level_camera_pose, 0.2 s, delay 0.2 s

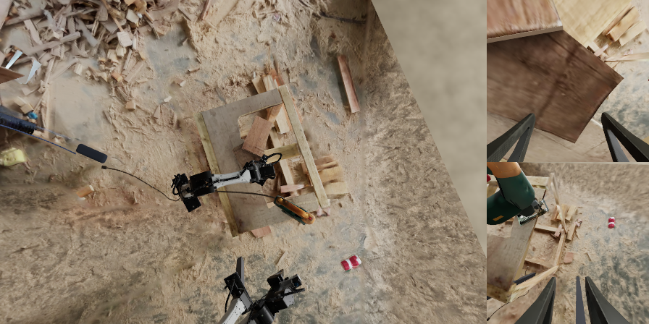R 194 1261 -387, 46 80 38, 53 10 -84, 40. L 65 1406 103, 6 99 11, 85 1 -52, 91. Camera 2164, 0 99 12, 100 0 0
R549815153546580538553510416040 L516852276506599511585501448091

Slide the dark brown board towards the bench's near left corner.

R549815153546580539553510416040 L520856271501600508591503458090
